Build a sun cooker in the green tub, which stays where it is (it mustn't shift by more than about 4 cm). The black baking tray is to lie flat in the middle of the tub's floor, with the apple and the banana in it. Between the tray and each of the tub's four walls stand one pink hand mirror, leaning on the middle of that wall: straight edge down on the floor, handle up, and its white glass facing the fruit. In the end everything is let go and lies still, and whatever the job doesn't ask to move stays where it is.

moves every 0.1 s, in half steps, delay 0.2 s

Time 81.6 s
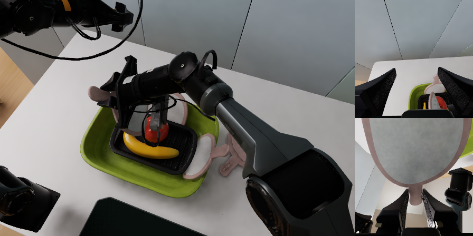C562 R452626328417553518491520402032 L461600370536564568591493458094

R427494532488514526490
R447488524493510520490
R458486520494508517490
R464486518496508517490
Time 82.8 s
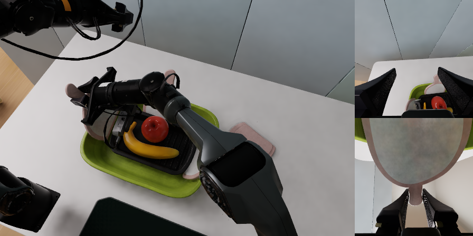C562 R432638337411539523475501403032 L461600370536564568591493458094

R485472506503502507490
R488472502502500506490
R491474499
R491474499
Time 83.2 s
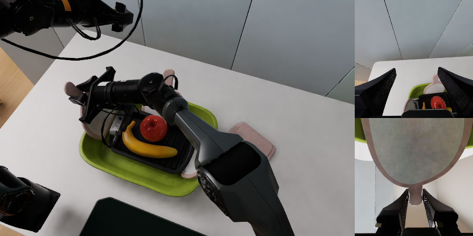C562 R431638338410537524474499403032 L461600370536564568591493458094

R492476497
R492476497
R492478497
R494478496
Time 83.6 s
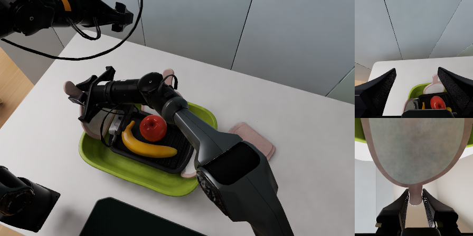C562 R431637338410537524473499404032 L461600370536564568591493458094

R495482498
R497486499
R500488500
R500490500
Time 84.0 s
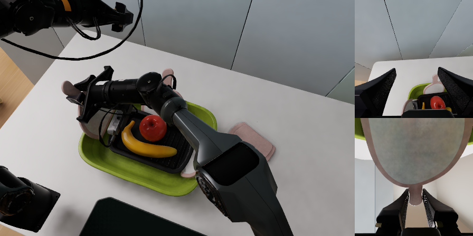C562 R430636338410536524474499403032 L461600370536564568591493458094

R503492501
R503494503
R503498503
hold
